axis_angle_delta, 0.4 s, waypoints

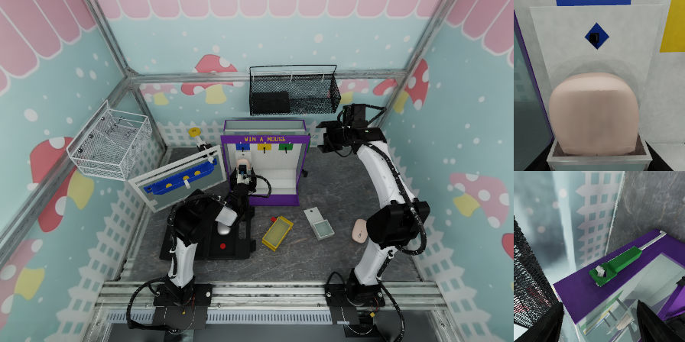R 502 -207 308, 70 34 -63, -63 -11 -77, 66. L 466 99 138, 100 -1 -2, -1 -100 -3, 66. Camera -126 37 881, 62 1 -78, 0 -100 -1

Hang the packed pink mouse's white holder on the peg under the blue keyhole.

right position: 0.0 0.0 0.0; rotation: -0.28 -0.90 0.33 0.2; gripper: 6.6
left position: 0.3 0.2 -0.1; rotation: 0.16 0.99 0.06 0.4; gripper: 5.0
